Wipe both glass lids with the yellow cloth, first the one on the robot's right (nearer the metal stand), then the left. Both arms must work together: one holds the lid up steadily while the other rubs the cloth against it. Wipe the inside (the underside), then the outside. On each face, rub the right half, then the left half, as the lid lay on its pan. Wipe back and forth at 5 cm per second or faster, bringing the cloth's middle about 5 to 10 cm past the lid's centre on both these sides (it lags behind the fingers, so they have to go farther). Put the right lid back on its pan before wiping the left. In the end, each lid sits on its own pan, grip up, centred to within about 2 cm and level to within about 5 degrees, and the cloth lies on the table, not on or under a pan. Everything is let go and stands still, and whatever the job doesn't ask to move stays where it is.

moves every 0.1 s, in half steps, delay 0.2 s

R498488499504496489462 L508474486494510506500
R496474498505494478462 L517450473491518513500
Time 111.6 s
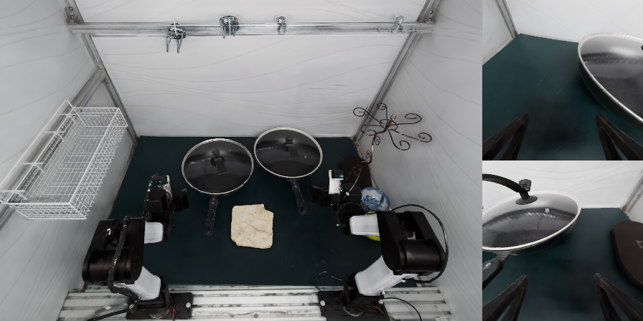C550 R590704389487543589599507511094 L436707382499545589599487508094

R496466498508492473480 L519432469490524515500
R496454498510490465500 L524422468488530518500
R494450499512488461500 L527436462480532521500
R496454500511490463500 L526454457475532521500
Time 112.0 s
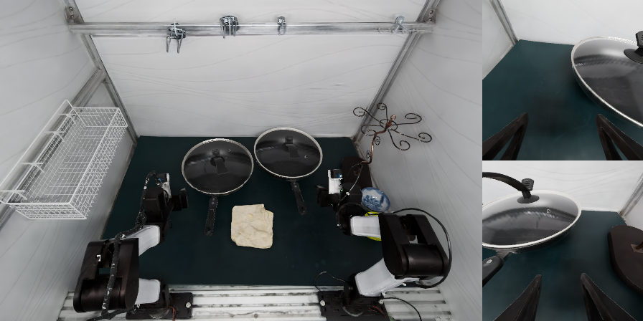C550 R590701388489543590599498514057 L438696379503545589600493501094

R496450503512488461500 L530456450474534522500
R495446504511488458500 L536456447471536523500
R494448506511490463500 L536462451475532521500
R493438505513488459500 L547456448475536521500
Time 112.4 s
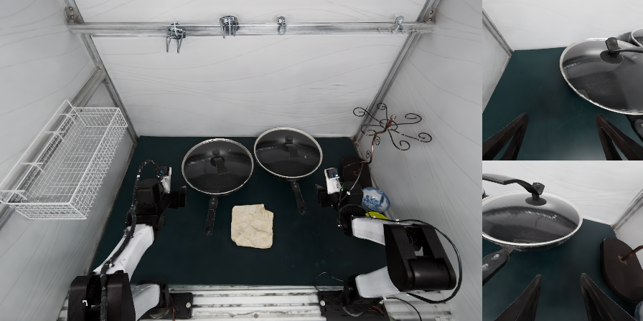C550 R589696387491541591596480519057 L441686374509553584599503488094

R494436503515486456500 L561458442473542524500
R494434503515486451500 L576462441472544526500
R493430505516486450500 L580464441474544527500
R494444506513488459500 L559484450479532523500
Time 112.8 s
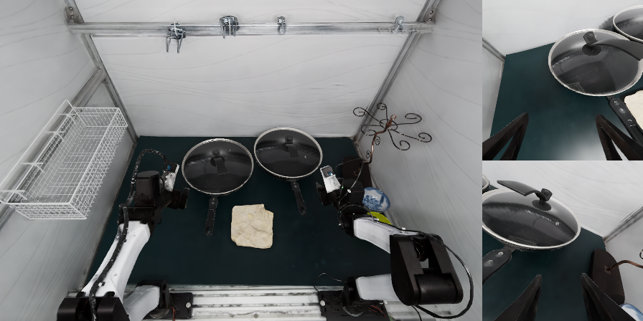C550 R588689387492538592589461524057 L449677368518562576595511469094

R494450506512490461500 L553494454479528523500
R493452505513490459500 L557500458479526525500
R490452506513490464500 L559496466483524523500
R488448509516490463500 L562494470485524524500
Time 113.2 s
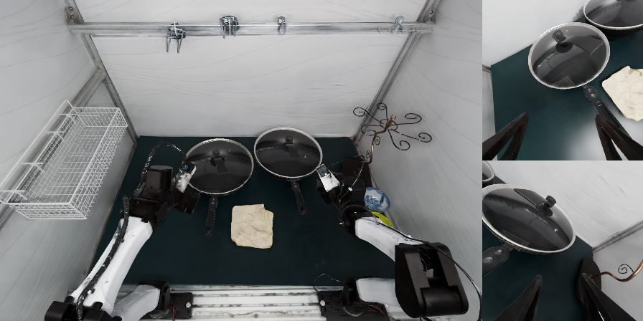C550 R587684387493536593579445527057 L459674363523570567587516454094

R488446514516490463500 L562498470485524524500
R488450514515490465500 L561498472486522522500
R486450517516488463500 L564498471486524522500
R483456518517488461500 L564498471486522522500
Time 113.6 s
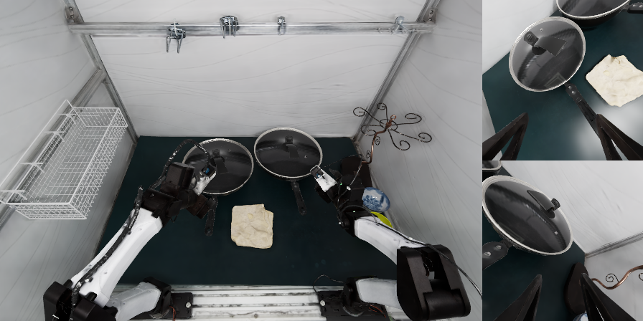C550 R584680388494533594565430529057 L474674358527578556575520437094

R482460520516490463500 L563496473487522520500
R478464524516490463500 L564498471486522522500
R477466530517490461500 L565500469485522524500
R479466530517490464500 L558500473486520522500
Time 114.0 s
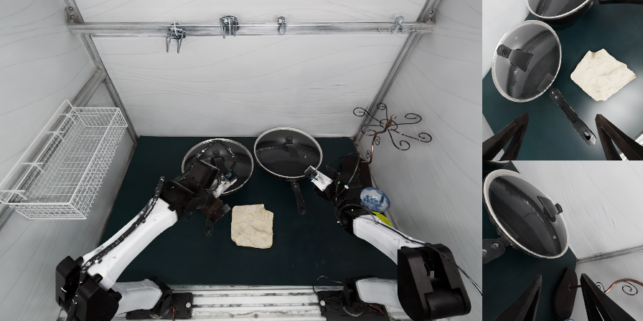C550 R582678389493531595552420530057 L485674354526584548564522427094

R475466534520488463500 L558512473484522521500
R471466537522488460500 L557522470482524524500
R472466535521490466500 L544520474486522522500
R471466537522490464500 L544532474485526524500
